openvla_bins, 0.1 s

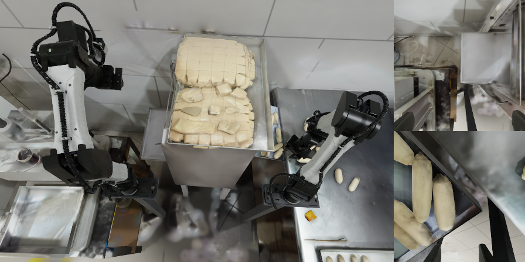R 435 107 1036, -24 45 86, 69 70 -18, 36. L -298 -159 714, 0 1 100, 100 4 0, 94. Camera 1047, 0 -46 -89

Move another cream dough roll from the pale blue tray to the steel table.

127 129 130 127 128 128 100 128 128 128 128 128 128 255
